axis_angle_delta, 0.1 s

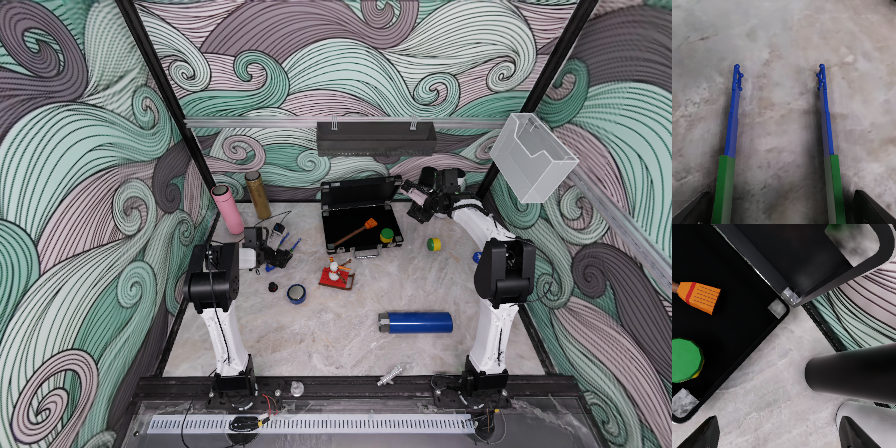R 553 -230 172, 63 26 -73, 69 -62 38, 71. L 468 267 14, 61 -34 -72, -48 -88 0, 81. Camera -131 56 876, 65 0 -76, 0 -100 -1

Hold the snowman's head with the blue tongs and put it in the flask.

right position: -2.6 -1.5 -4.1; rotation: -0.44 0.68 0.59 13.9; gripper: 7.1
left gripper: 8.1
